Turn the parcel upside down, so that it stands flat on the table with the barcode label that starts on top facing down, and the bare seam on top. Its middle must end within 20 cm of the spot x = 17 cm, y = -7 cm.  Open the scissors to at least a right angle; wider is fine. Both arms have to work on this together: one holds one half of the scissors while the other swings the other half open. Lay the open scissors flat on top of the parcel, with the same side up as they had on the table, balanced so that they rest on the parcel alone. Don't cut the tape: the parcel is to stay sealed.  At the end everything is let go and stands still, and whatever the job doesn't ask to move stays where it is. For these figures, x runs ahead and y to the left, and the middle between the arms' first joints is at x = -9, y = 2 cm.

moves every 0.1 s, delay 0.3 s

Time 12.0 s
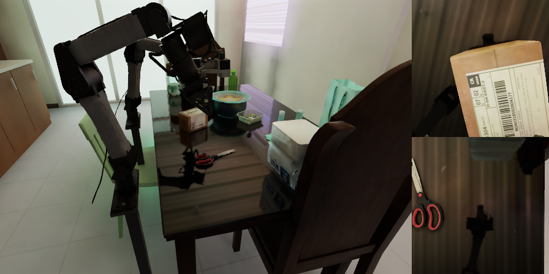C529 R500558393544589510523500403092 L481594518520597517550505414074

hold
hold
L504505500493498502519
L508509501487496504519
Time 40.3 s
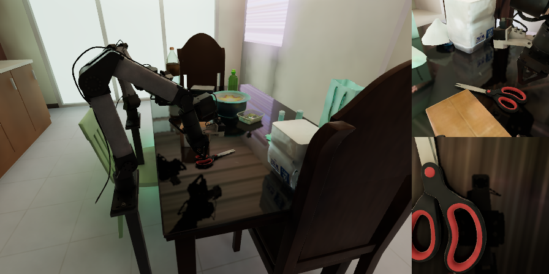C529 R497616420527596510535500406027 L468581477577518439438500422051

hold
hold
hold
hold
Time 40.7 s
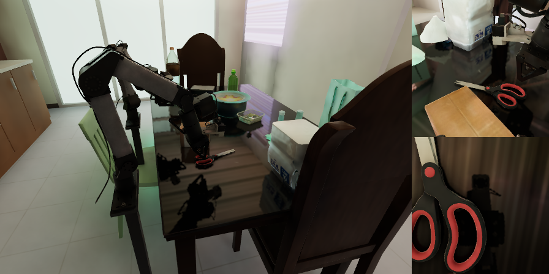C529 R497616420527596510535500406027 L468581477577519438437501422051

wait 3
R509505502
R517509504
R518508505
R516507505
R512506504502500496500
R509508502501500497500
R505511500
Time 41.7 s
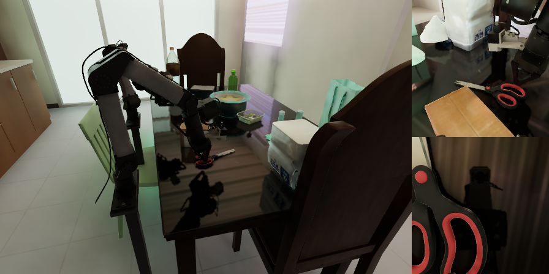C529 R498621421524597509535500406027 L468581477577519438437501422051

R501513498
R499514497
R499512497
R500511497
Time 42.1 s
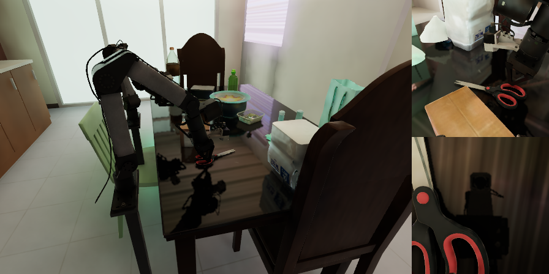C529 R501622422527596510535500406027 L468581477577519438437501422051

R500511497
R499510497
R498508497
R498506497
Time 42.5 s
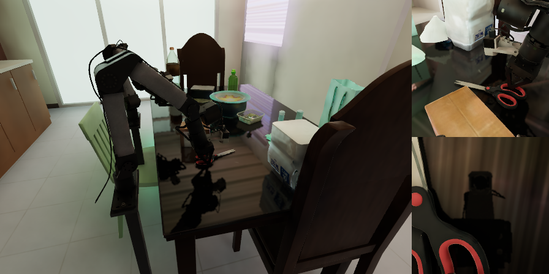C529 R501625422527596510535500406027 L468581477577519438437501422051

R499505497
R498505496
R498505496
R497505496
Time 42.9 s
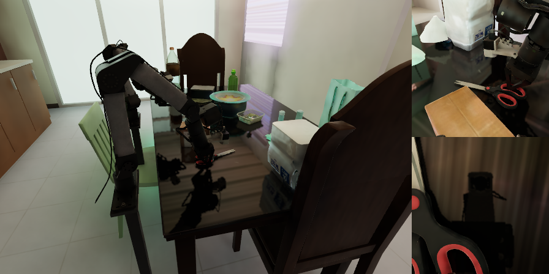C529 R502626422527596510535500406027 L468581477577519438437501422051

R497504497
R499502497
R500501498
hold
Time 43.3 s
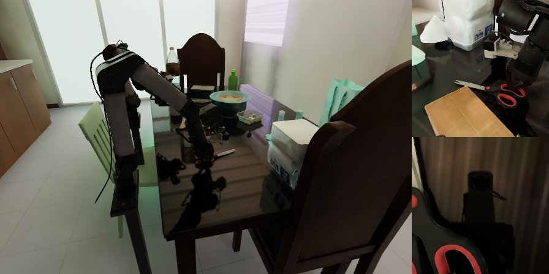C529 R501627422527596510535500406027 L468581477577519438437501422051

hold
hold
hold
hold
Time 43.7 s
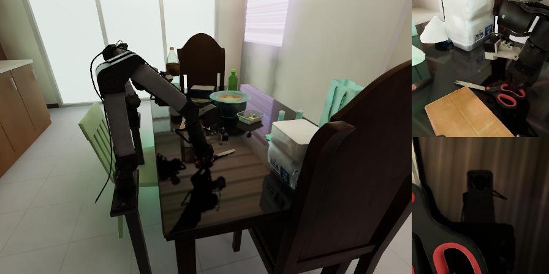C529 R501628422527596510536500407027 L468581477577519438437501422051

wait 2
R500505500500500500494
R500510500500500500494
R500509500500500500475 L495501498505499496500
R501504500500500500478 L490502497510498491500
R500494499500500500490 L487502497514496487500
R500484499500500500490 L484500496516496484500
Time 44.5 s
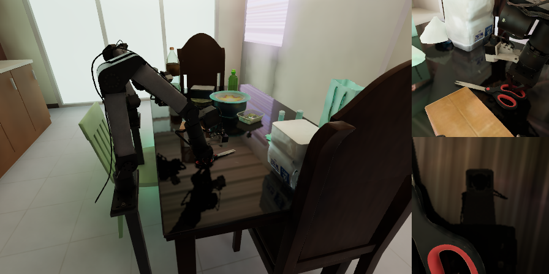C529 R501629422527596510536500407016 L468581477577518438437501422051

R497470501500502501490 L488497499515495484500
R494456504500505500490 L491496502514494484500
R494446507501507499490 L493495503513494486500
R489443512501509498490 L492496502513494486500
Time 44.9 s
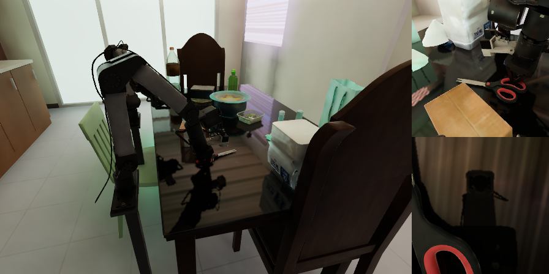C529 R501629422526596510536500407010 L463583475578518440438516423051

R480447516501509499490 L491495502513494486500
R474453516500509501490 L491496502512495487500
R470456515500511501490 L491497503512494487495
R469456516500512500490 L491497503512494487495
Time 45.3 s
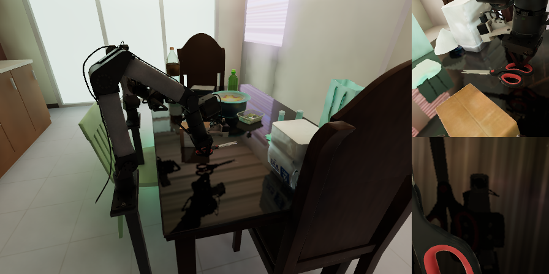C529 R500617424528596508532499405010 L460583474582515444442533425051

R469458516501512500490 L491497502512495488500
R468459517501513499490 L492498502513495488500
R467461516501514499490 L491500501513495488500
R467463516501513499490 L491502500513495488500
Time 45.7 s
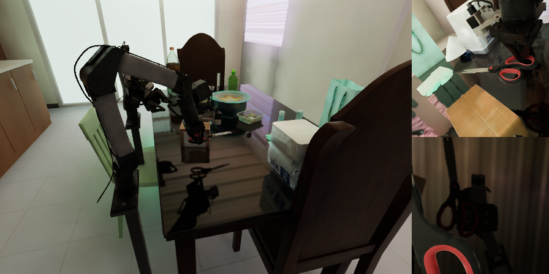C529 R493607431527596506527498404010 L456583473584512447449547428047

R466466516501514499490 L491504500514495489500
R466469516500514499490 L491504500514494489500
R467473514499514499490 L491502500513494489500
R476481507498512500490 L494503501511495492500
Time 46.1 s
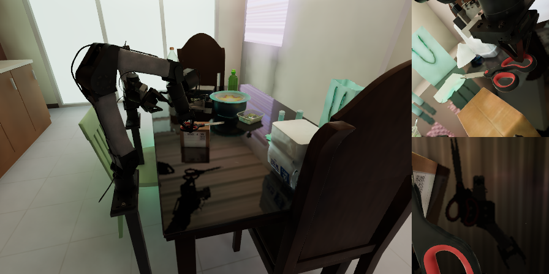C529 R484598439528596505520499402010 L453583473586507450456560433046

R481486503498512500490 L498503501509495493500
R483488502498511500490 L500503501508496494500
R483487504498509499490 L499505498508497495500
R484487505499507499490 L498505498508498496500
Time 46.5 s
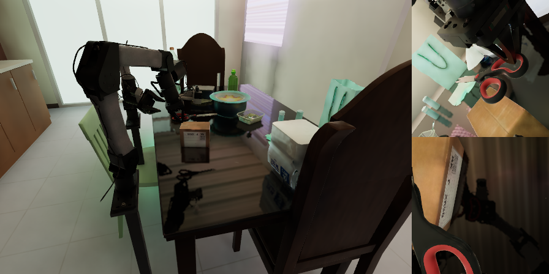C529 R475592446529596504513500401010 L450583472588503453464570438046

R487488502498507499490 L497504498507498496500
R489488500498506499490 L497504498506498497500
R490489499498505498490 L498505497506498497500
R490489499498504498490 L498506498506498498500
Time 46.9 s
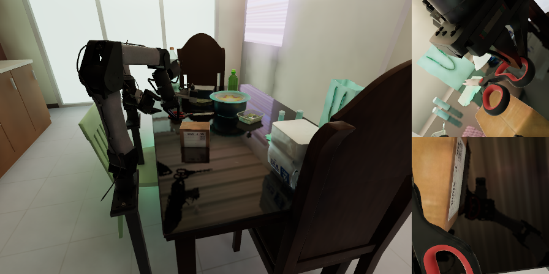C529 R470591449528596502508500400010 L451582472589501455469574441046

R490489499498504498490 L498506497506499498500
R492489500498504498490 L497505497505499498500
R494490498498504499490 L497505497505499499500
R496490495498503499490 L497506498504499499500
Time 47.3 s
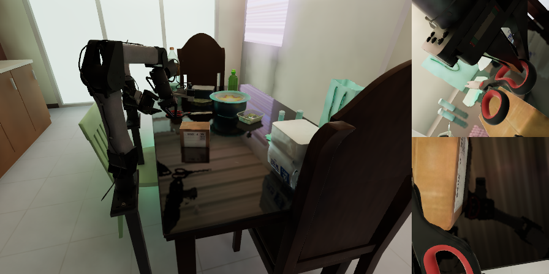C529 R468590451528596501505500400010 L451582471590500456472577443046

R497491494498503499490 L498505498504499500500
R497491494498502498490 L498506498504499500500
R497491495 L498506498504499500500
R497491495 L498506499504499500500
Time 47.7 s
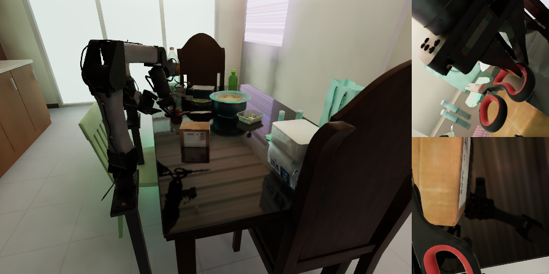C529 R467590452528596500503500400010 L451582471590499456473578444046

R498492495 L499504499
R499495495
R499497496
R499498498
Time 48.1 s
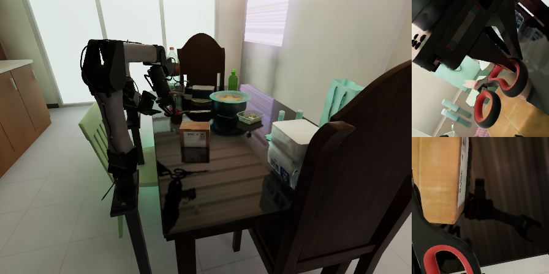C529 R466589452529596500502499400010 L450583471590500456473580446046

hold
hold
hold
hold
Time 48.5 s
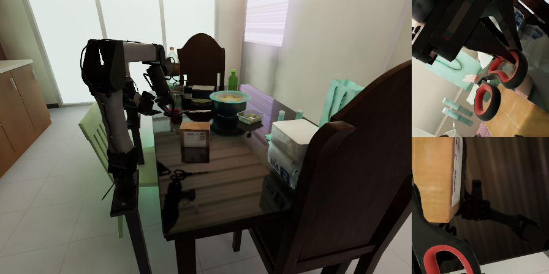C529 R466588451530595497501497400010 L450584471590501457474580446046

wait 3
L503500499506501497500
L506502498513501494500
L508503497519501491500
L509502496521502489500
L511498496521502488500
L512496496521503487500
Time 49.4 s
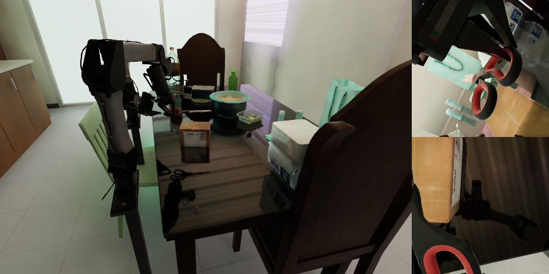C529 R466588451530595497501497400010 L450585471590502457476585453046

L511495494521504487500
L511494493521504487500
L511493492521504487500
L511493492520504487500
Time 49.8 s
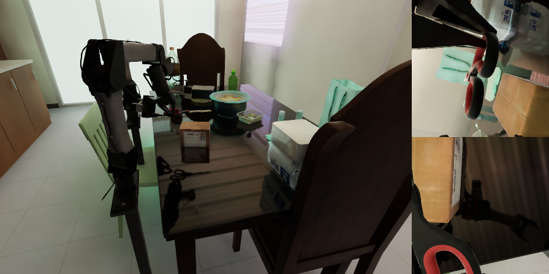C529 R466588451530595497501497400010 L453588471590504458485596476046

L515493490514504490500
L519493488507504493500
L521491487502503495500
L519490486499503497500
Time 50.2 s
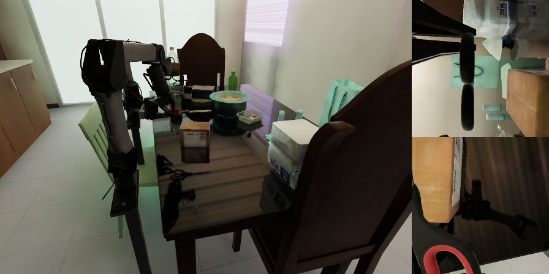C529 R466588451530595497501497400010 L456590470590504457494600498046

L512490489498503497484
L508490493497503498484
L505493496498503498462
L504494497498503499469
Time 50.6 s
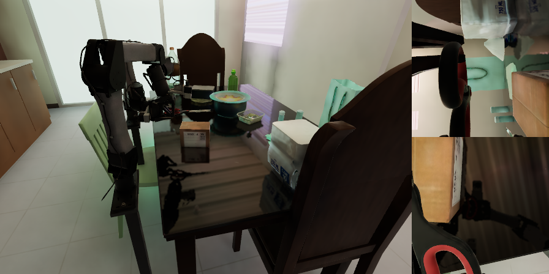C529 R466588450530595498501497400010 L461590467590504457498600505043

L504502499501502501489
L503506499503502501491
R499501502 L503506499503502501491
R499501502 L502506499503501502491
